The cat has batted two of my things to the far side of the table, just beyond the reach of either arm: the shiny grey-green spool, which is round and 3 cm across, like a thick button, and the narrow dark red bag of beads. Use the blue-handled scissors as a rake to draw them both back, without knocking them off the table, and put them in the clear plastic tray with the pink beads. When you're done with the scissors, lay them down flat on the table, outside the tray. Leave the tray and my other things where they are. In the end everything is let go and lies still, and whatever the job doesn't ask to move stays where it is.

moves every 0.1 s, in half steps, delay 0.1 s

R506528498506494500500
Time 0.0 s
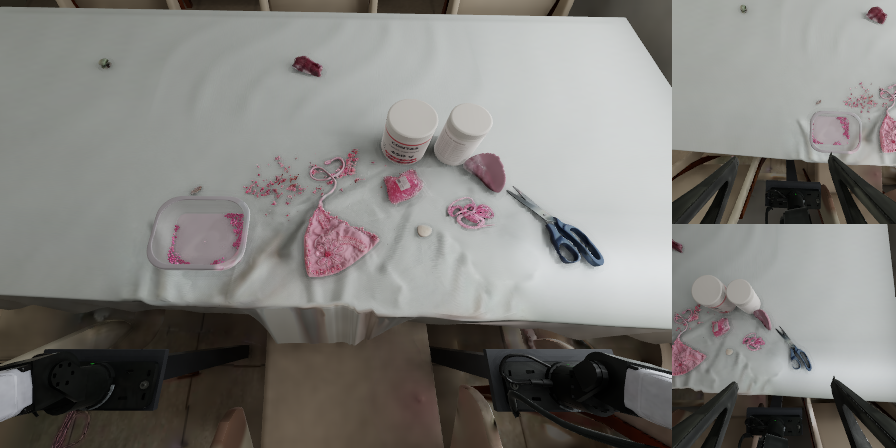C568 R605565301496586552600503502092 L381566301498587550600501502092

R512558495510486502500
R512574487514480504500
R501538486514480504500
R497534487518476503500
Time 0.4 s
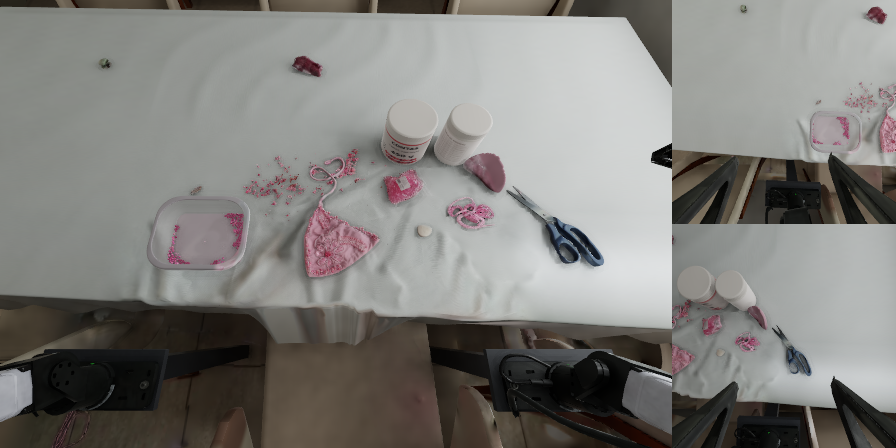C568 R608577301494585553600504505092 L381566301498587550600501502092

R500542494524474503500
R504564489522472505500
R495540494517476504500
R493538495518474506500
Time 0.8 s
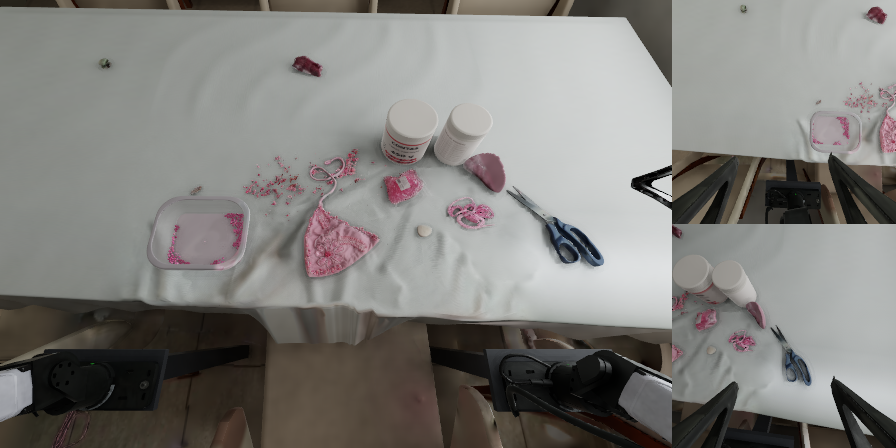C568 R611589298487581558599506514092 L381566301498587550600501502092

R499542498522474505500
R504560492522472505500
R495536494518476503500
R493534495521474503500
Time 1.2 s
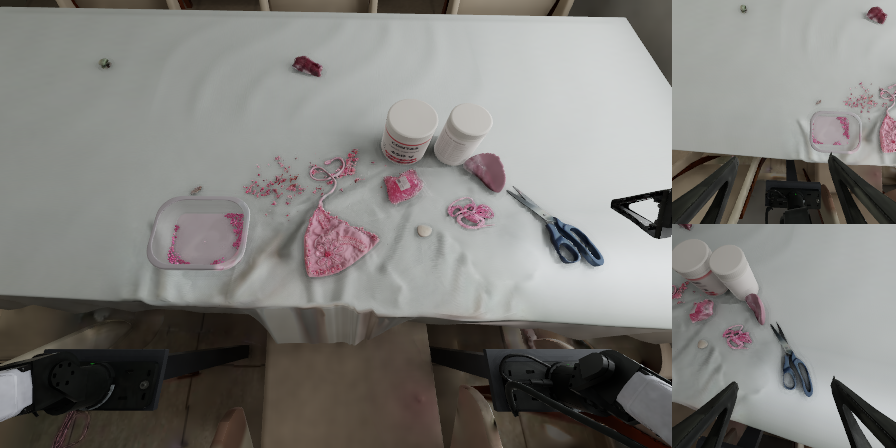C568 R613600297480577561597508523092 L381566301498587550600501502092

R500540500525474502500
R503560495527472504500
R496538498519476504500
R494540500519474504500
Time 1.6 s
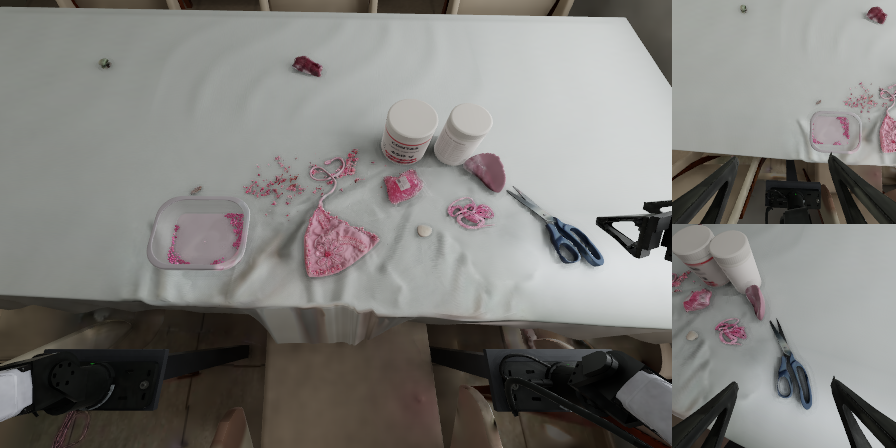C568 R615610296473571565595507532092 L381566301498587550600501502092

R503546503524474503500
R505560496524474506500
R497542497519476504500
R496526501523478502500
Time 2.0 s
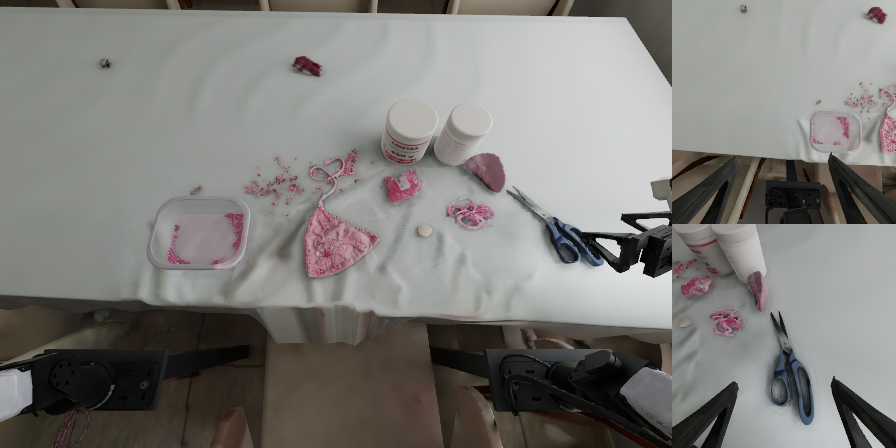C568 R616619295466567566592507539092 L381566301498587550600501502092

R500520506524480501500
R501524502518484503500
R498520501517486504500
R500512503517488501500
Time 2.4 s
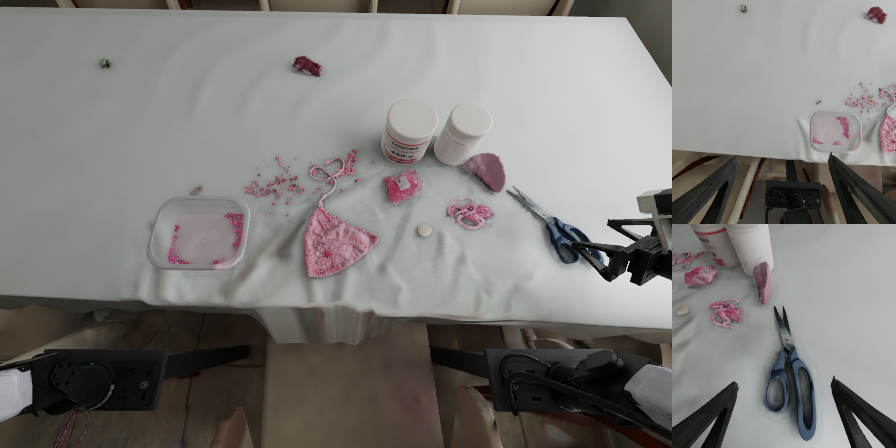C568 R617626294461563567588506547092 L381566301498587550600501502092

R500508503517490501500
R501506504514490501500
R501504504513492502500
R501504504514492501500
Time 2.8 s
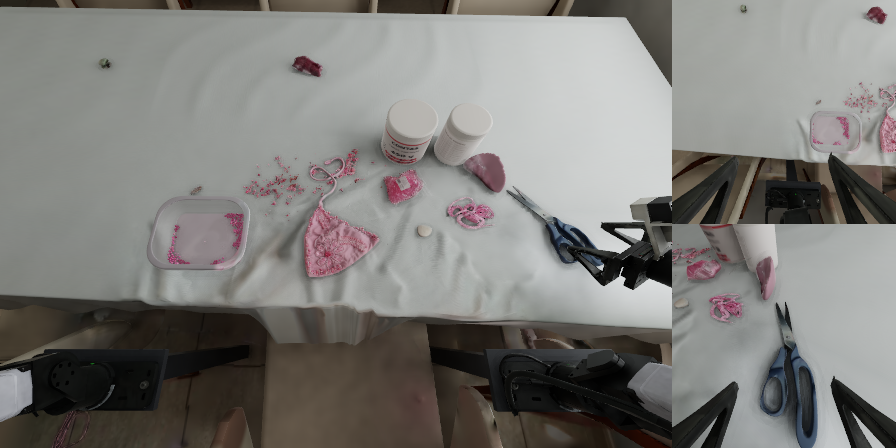C568 R617630294457560567586505551092 L381566301498587550600501502092

R504502505514494501500
R501498504511496501500
R500494506510496502500
R500492506510498502500
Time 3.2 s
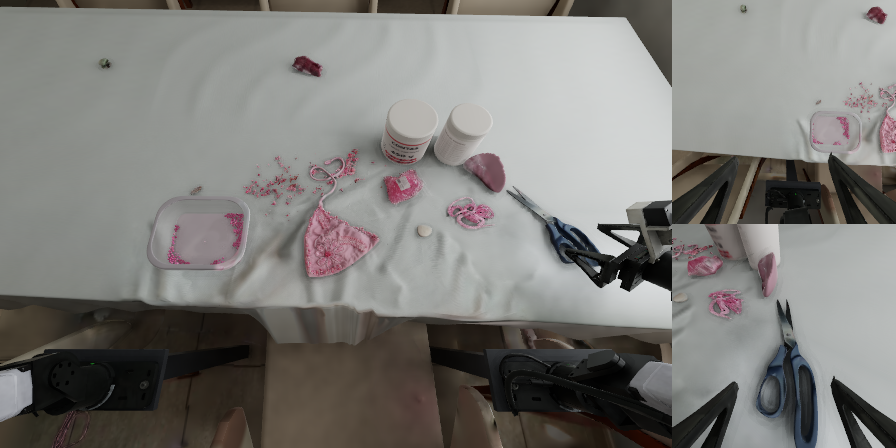C568 R618631294456559568585503553092 L381566301498587550600501502092

R500490506510498502500
R500490506508500504500
R501490504508500504500
R500492503507500502500
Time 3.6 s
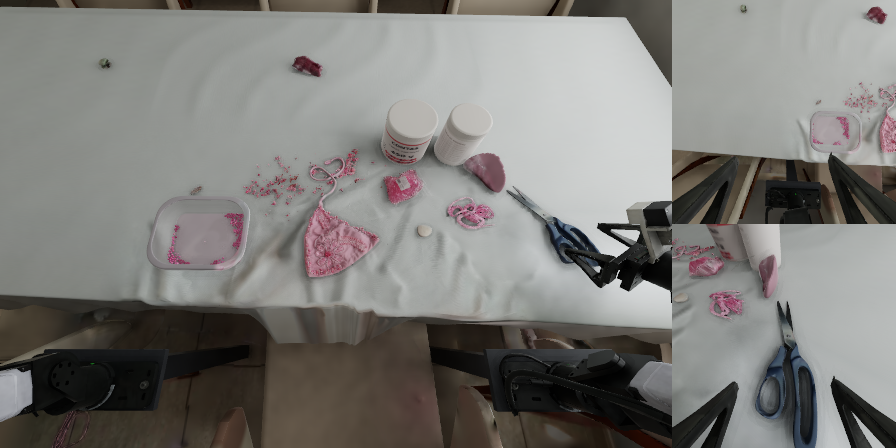C568 R618630294455557569585503553092 L381566301498587550600501502092

R500494503
hold
hold
hold
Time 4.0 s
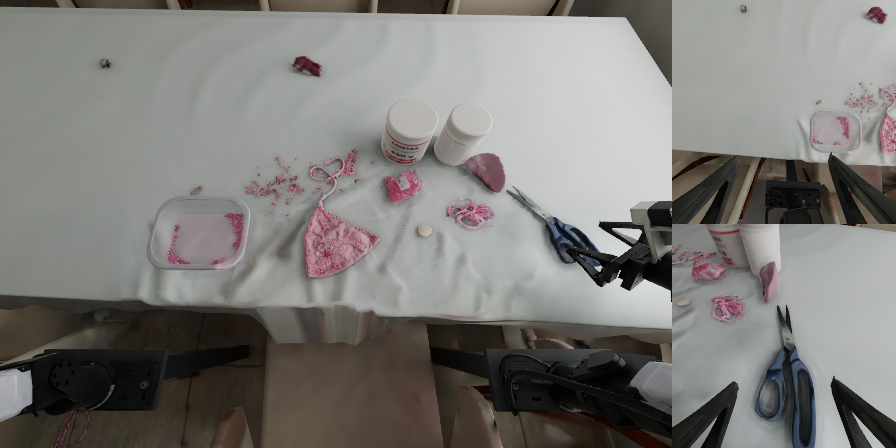C568 R618630295455555570585502553092 L381566301498587550600501502092

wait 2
R503506497
R506512495
R505516493
R505518493
R503518495
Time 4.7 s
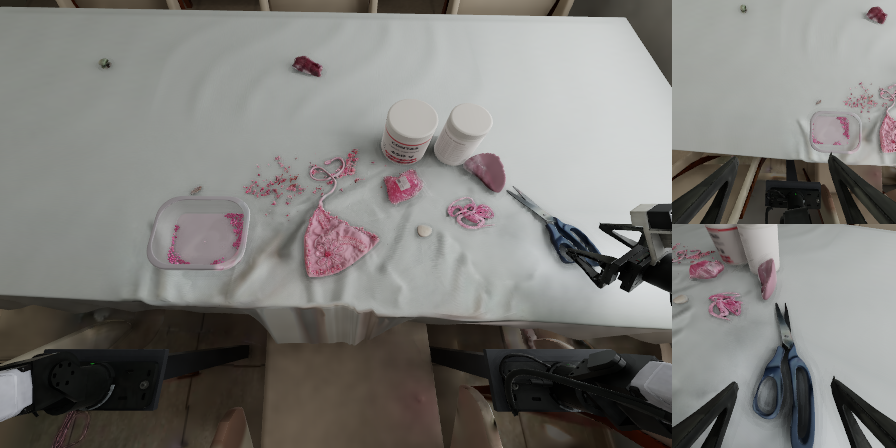C568 R619632294455556570585502553092 L381566301498587550600501502092

R503518497
R500518497
R499518498
R499518498
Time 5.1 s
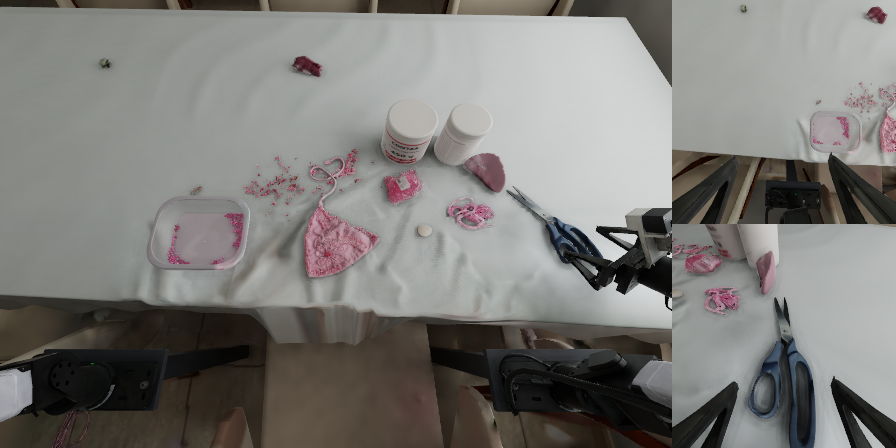C568 R619634294455556570585501553092 L381566301498587550600501502092

R497516497
R497516497
R499518498
R499516498
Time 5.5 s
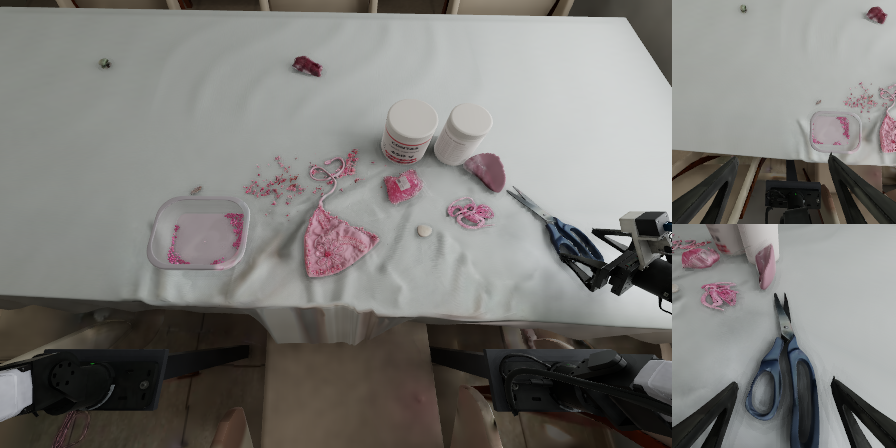C568 R619637294455556570585501553092 L381566301498587550600501502092

R497516500
R497518500
R497518500
R496518498
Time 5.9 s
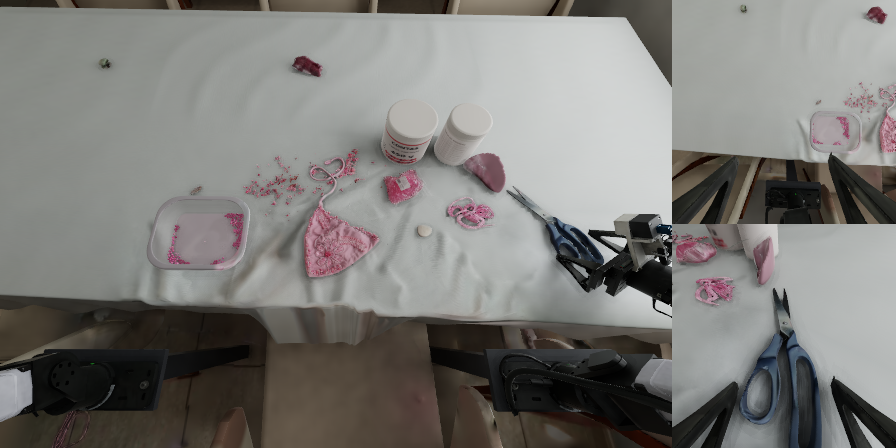C568 R619640294456556570585501553092 L381566301498587550600501502092

R496518498
R496518498
R500500500500500500500
R500500500500500500500
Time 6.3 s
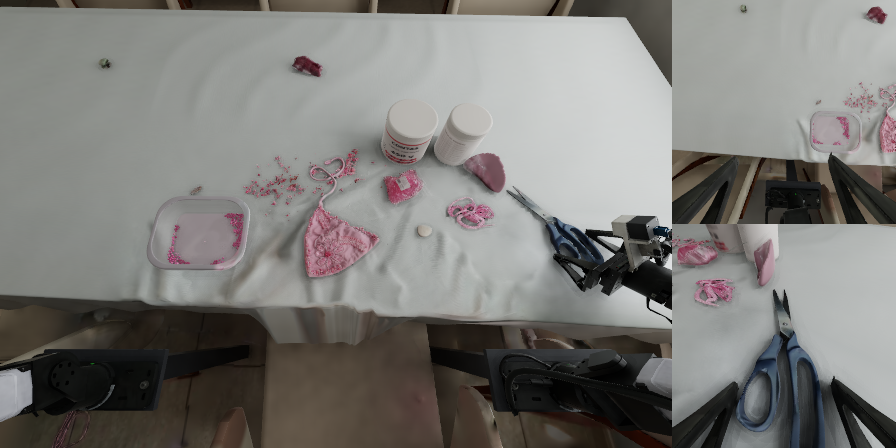C568 R619640294455553572585500553092 L381566301498587550600501502092

hold
hold
R500502500499500498460
R500502500499500498460
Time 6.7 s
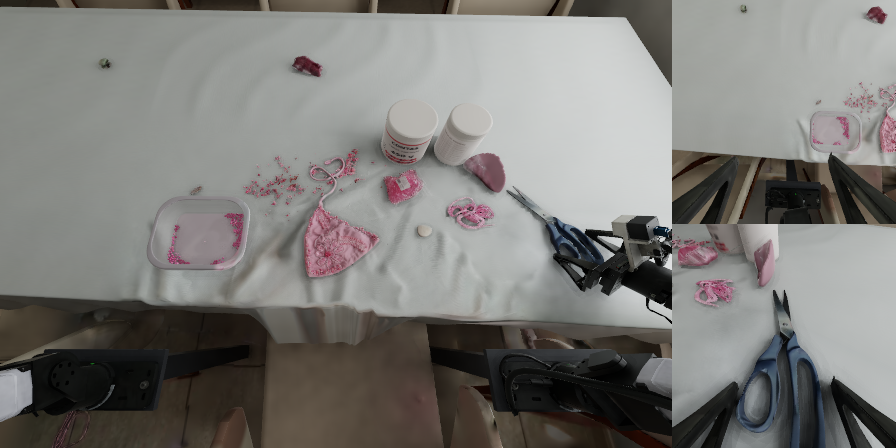C568 R619640294454552572585500553082 L381566301498587550600501502092

R502502499499500498460
R502502499497500500460
R502502499499500498460
R502502499499500498460
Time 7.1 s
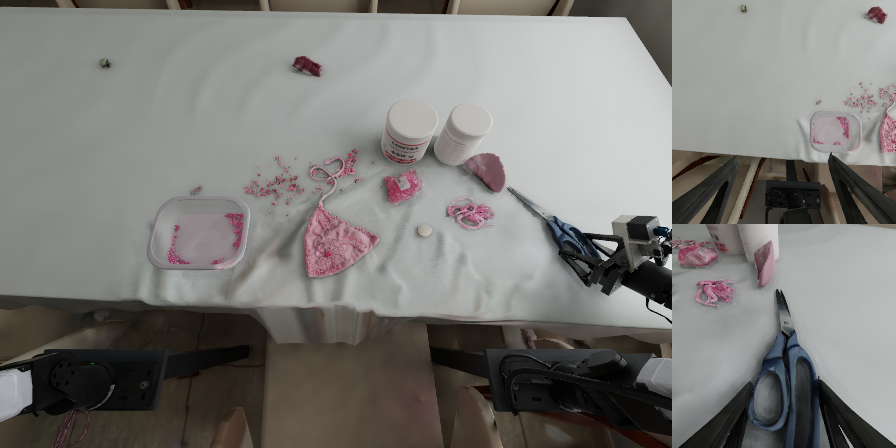C568 R619640295454552572585500553062 L381566301498587550600501502092

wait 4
R511474504507500486490 L524508503503512497500
R521444506515500474490 L546516508506522495500
R522444508516500476490 L548512507508522494500
R511430504511494488490 L549504503509524492500
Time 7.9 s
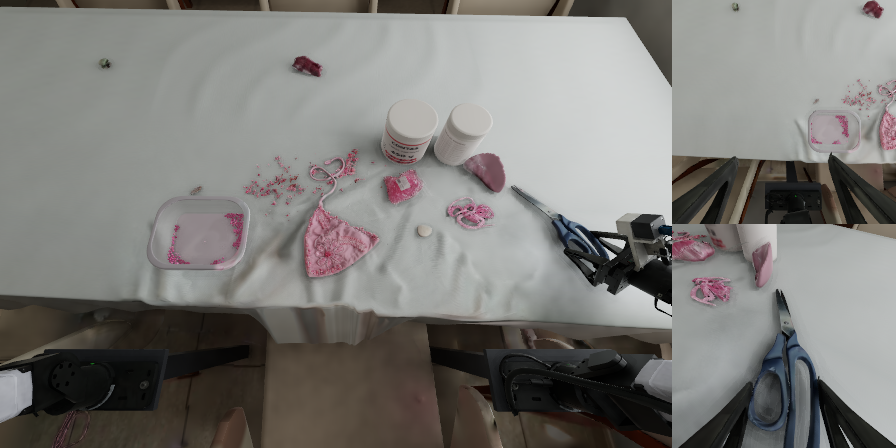C568 R622635295461554574584488553062 L385569303503587549600500496092

R499422498504488502490 L552500503514524491500
R511402509507484496490 L558502503514528491500
R518388519514482491490 L561504504511528491494
R506390516513480494490 L561504504511528491494
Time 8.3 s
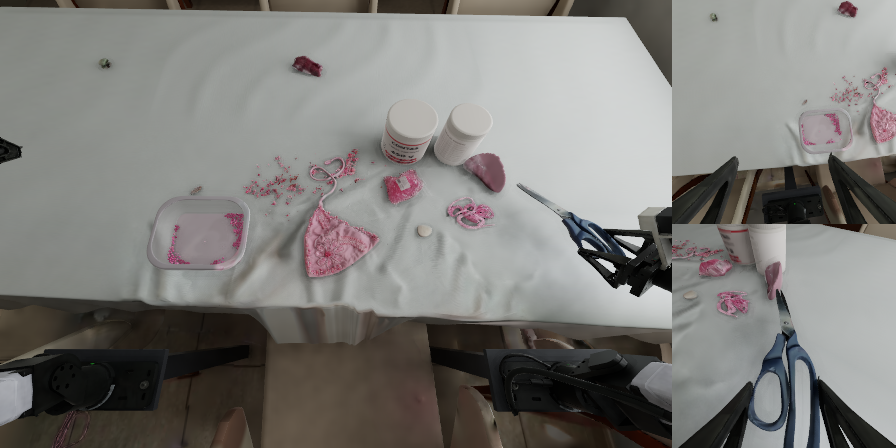C568 R619625292451555567581500559062 L392571304511585552599497484089

R496392514510480497490 L561506504512528490500
R478402521512476495490 L559506502512530490500
R459414526513474494490 L561504501512530490500
R441424529512472495490 L561504501511530491500
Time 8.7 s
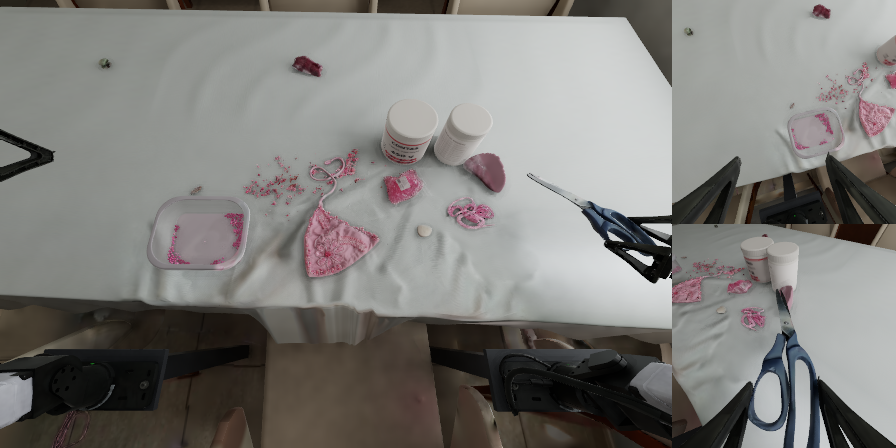C568 R615612292442555561574504567062 L401574306521582553595495471087

R429436531510474497490 L561504501511530491495
R425446535512476498490 L559504502512530490495
R418452533508478501490 L559504502512530490500
R444462526505488503490 L544498497508522491500
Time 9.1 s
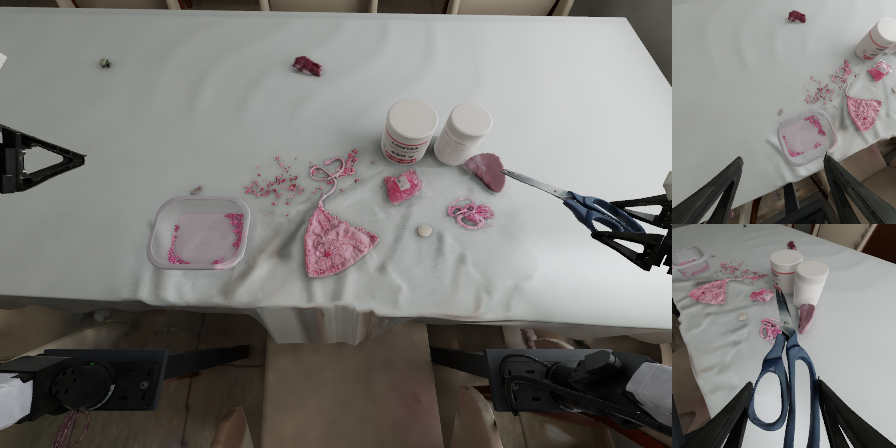C568 R604607295435555552563501577062 L408577307530580553591493459082

R443466525504490505490 L544498497508522491500
R432470528505488506490 L550500500511524491500
R412472529504484507490 L557504499511528491500
R433476517499490508490 L543500495506522492500
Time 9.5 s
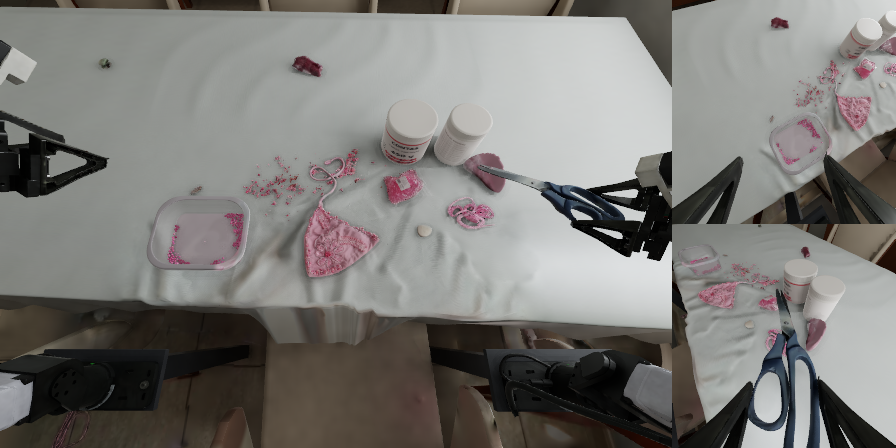C568 R594604299432556547555497583062 L414579308537577552586492449082

R431482511496490511490 L543500498508522491495
R425482516496488508490 L549504503509524489495
R408480518499484508490 L558510501508528491500
R432482510496490508490 L544506497505522493500
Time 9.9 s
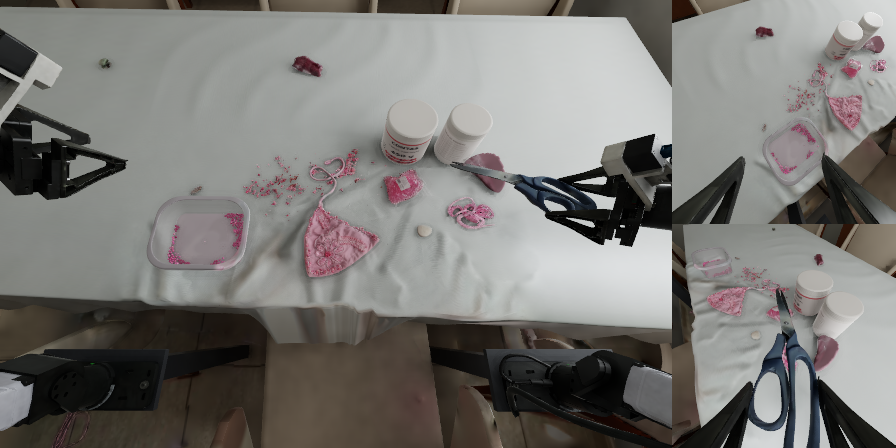C568 R583603303428555541547497588062 L420580309545574551580492441078

R434484509495492510490 L544508499504522492500
R425482514496488508490 L548512504505524490500
R408482518496484508490 L557516502505528490500
R432484510494490508490 L543512498502522493500
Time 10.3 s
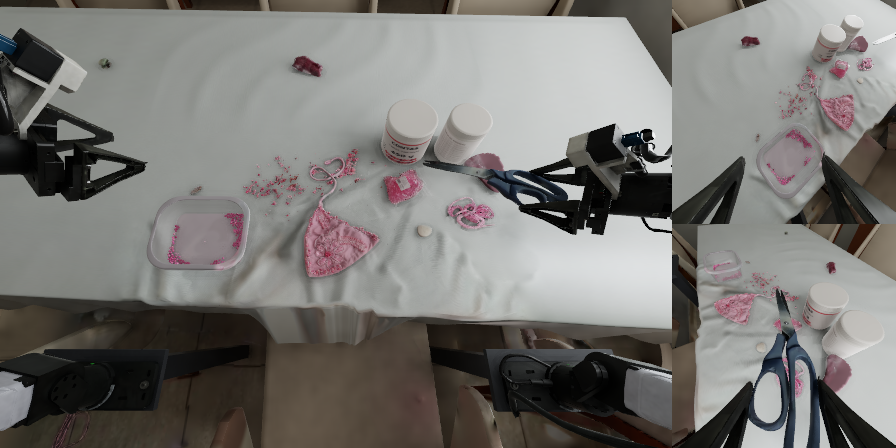C568 R572602305424555535540496592062 L427581310552571548574492433078

R436486514494490508490 L544510497504524492495
R427482522495486507490 L549510503506526492495
R410476529498482507490 L558516501505530490500
R434472524500488506490 L543514498502522493500
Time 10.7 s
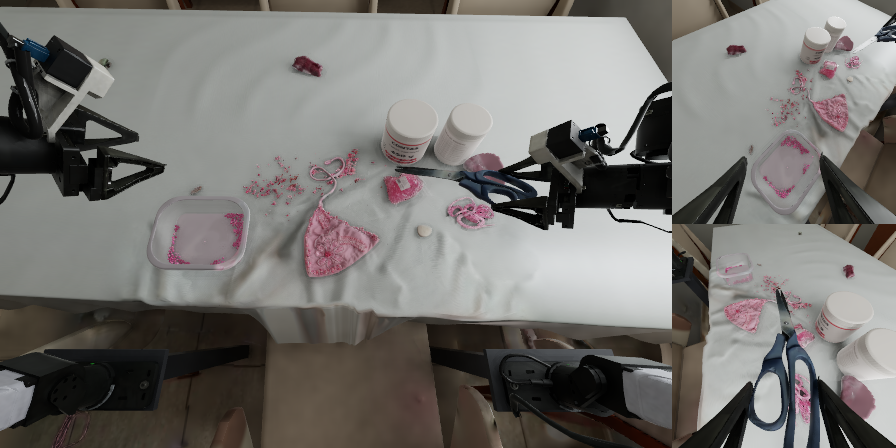C568 R561603307421555527533500595062 L433583311558568545566493425074

R435468526502488506490 L544512497504522492500
R425468529502486506490 L550510500506526492500
R406468532502480506490 L557514499505530490500
R431470524501486507490 L541514496502524493500
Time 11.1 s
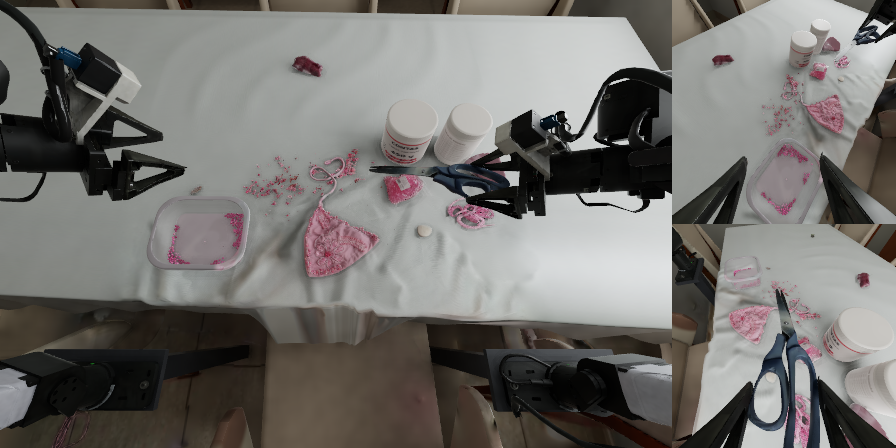C568 R549602310419556519523501597062 L440586313565565539556494417073

R431470524502488506490 L543512495504524492495
R422468529504486507490 L548510498505526490495
R404466532504480507490 L557514499505530490500
R428470524502486506490 L543514495504522492500
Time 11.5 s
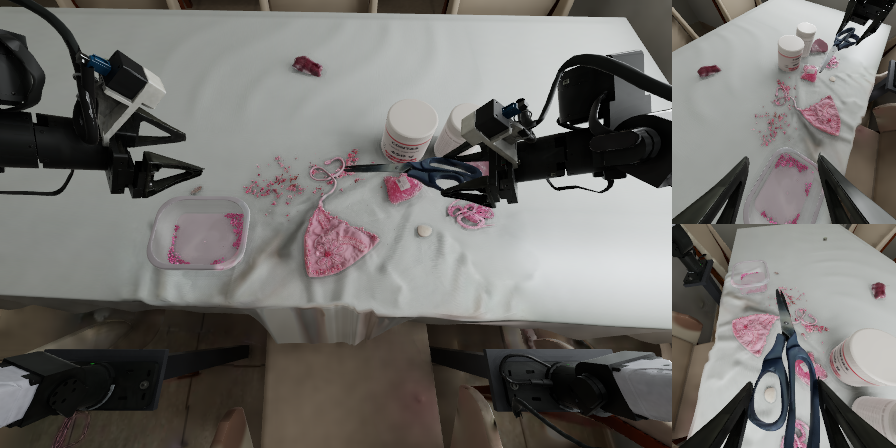C568 R538601313418555512515501599062 L446588314571562534547494412069

R427470522502486506490 L543508495505524490500
R418468524504484507490 L549508496505526490500
R401468526502478506490 L556514498505530490500
R428474517500484506490 L543508498504524492500
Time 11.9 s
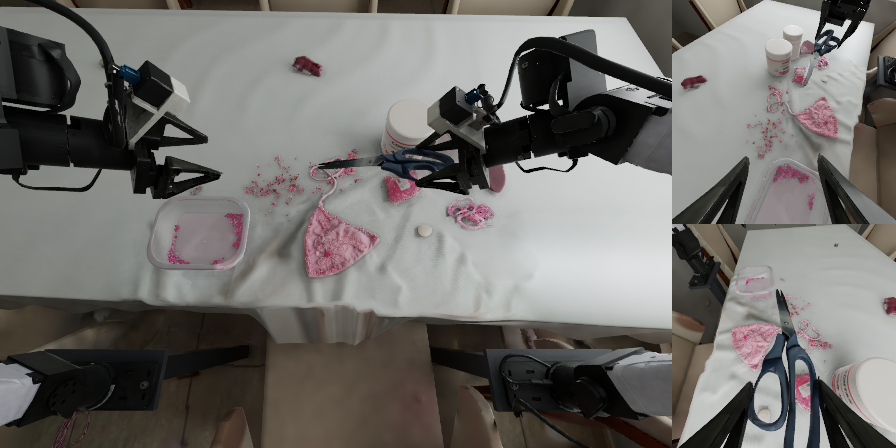C568 R527600317417555505507501600062 L453592314575560527537495407069

R428474517501484507490 L544498499508524491495
R420472517502482506490 L549492503511526488495
R402470520502478506490 L559494505511530488500
R424476509501482507490 L545490504508524491500
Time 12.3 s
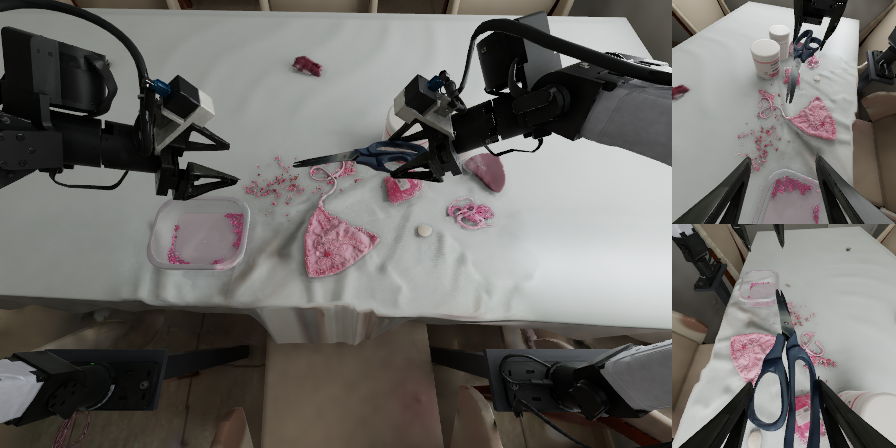C568 R519599320417556499500502600062 L458595314578559521529495404065

R454478505504488507490 L560484509509516489500
R477476501504494507490 L573480515509510489500
R479474500504494507490 L578486515506506492500
R479474500504494507490 L551490514
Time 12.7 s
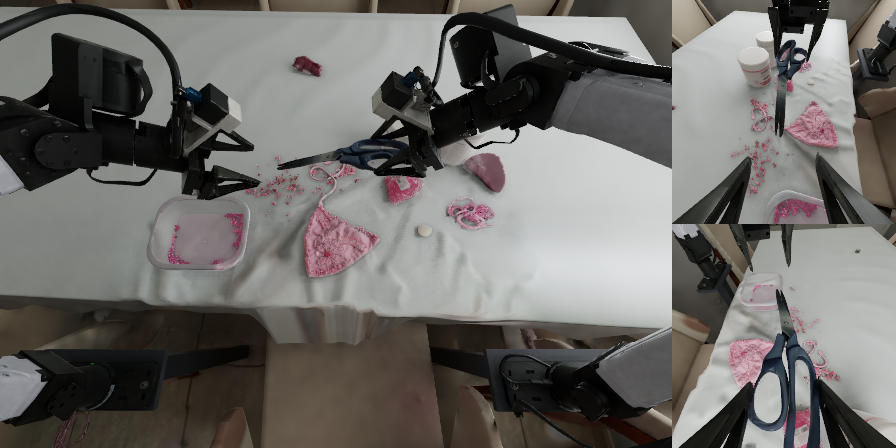C568 R513600321417556496497502600062 L467597315581556516520498402065

R479474500504494507490 L541490518
R482480497501494507490 L541486520
R486490493500496506490 L545486519
R492496494 L540488516
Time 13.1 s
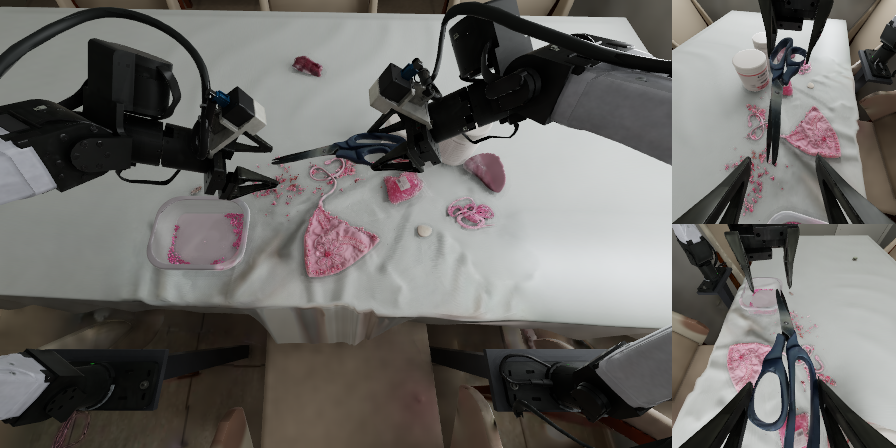C568 R512597322416554496495500600062 L473599316581556516520498402065

R496498495 L533484517
L530482517
L530480517503500495500
L531482515
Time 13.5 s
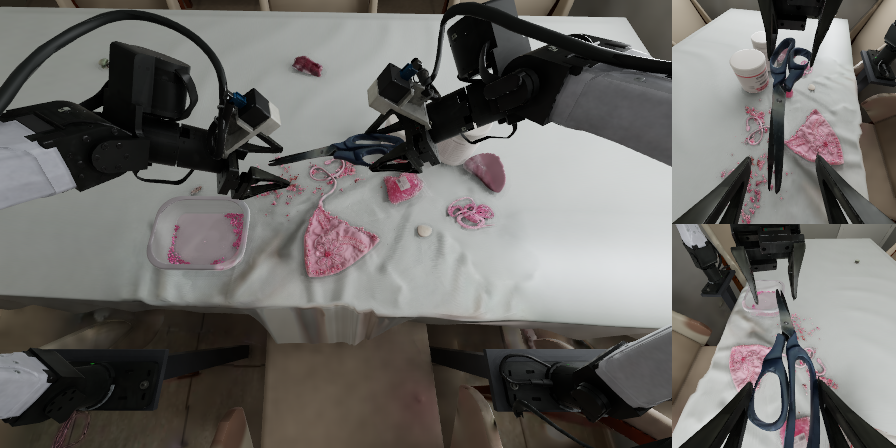C568 R511596321415553495494500600062 L477600317581557516521498402065

L531482515503500495500
L526482515503500495500
L519480513502500493500
L515478511502500493500
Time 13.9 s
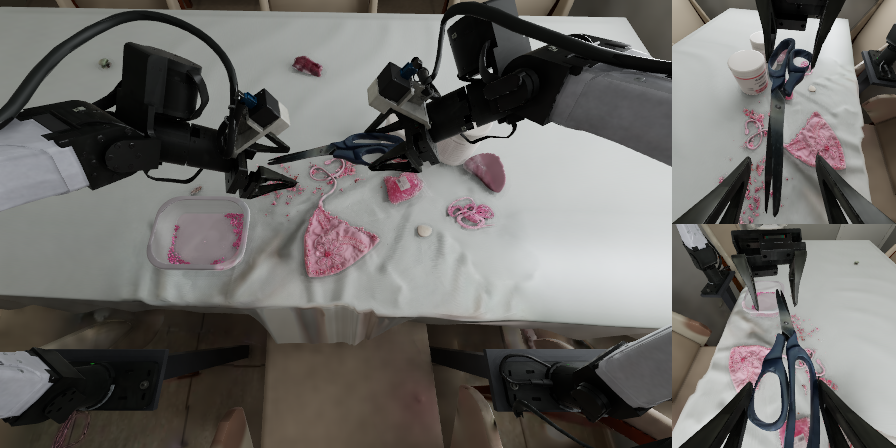C568 R511596321415553495494500600062 L479601317581557515520497402065

L515478511503500495500
R502504499 L513478510
R502504499 L513478510503500495500
R502504499 L512482508
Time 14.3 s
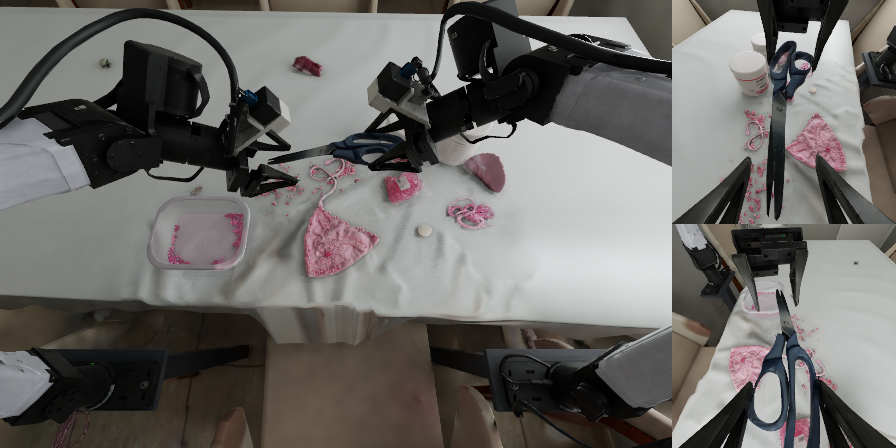C568 R511596321415553495494500600062 L480600318582556516521498402065

R502504499 L508490504
R502504499 L506496500
hold
hold
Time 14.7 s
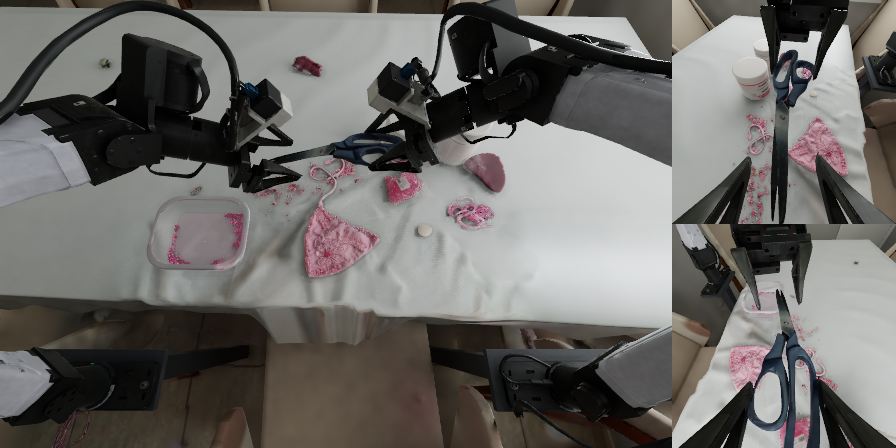C568 R511597321415553495494500600062 L481599319582555517521498402065

hold
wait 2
L506502500500500500490
L510504502500500500490
L514508504500500500495
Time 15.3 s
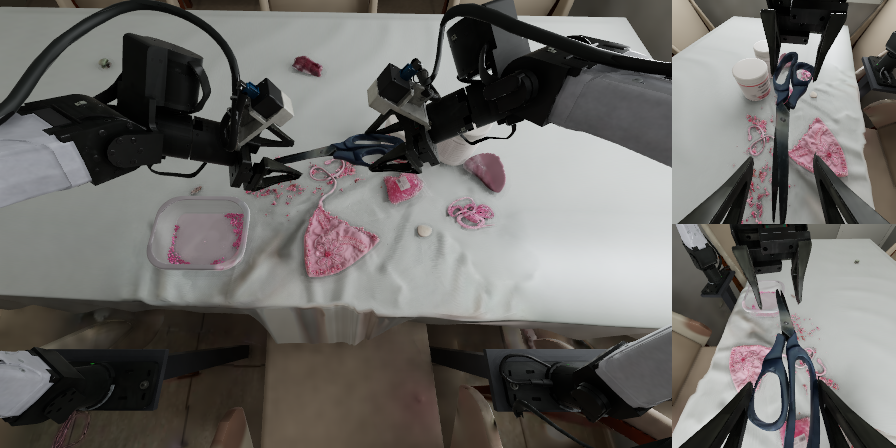C568 R511597321415553495494500600062 L481599319582554516521498402058

L514508504
L508506504
L503504503498498501481
L498502504500498500481
